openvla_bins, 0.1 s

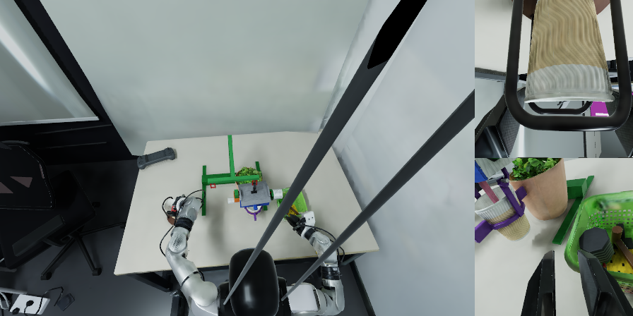R 231 264 957, -55 -42 72, 83 -20 51, 18. L -298 224 996, -69 17 71, -40 72 -56, 66. Camera 1023, -1 -62 -78

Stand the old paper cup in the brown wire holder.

128 128 128 128 128 128 59 128 128 128 128 128 128 204
